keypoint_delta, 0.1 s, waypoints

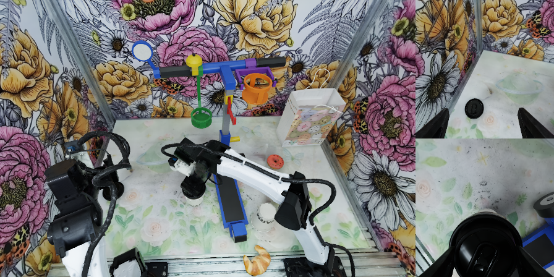R -53 712 370, -27 96 11, 47 3 88, 69. L -333 528 336, -31 42 86, 94 0 34, 82. Camera 860, 0 77 64, 100 0 0

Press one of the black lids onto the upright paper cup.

R502502499502500508498498497 L500500500496500498505500501
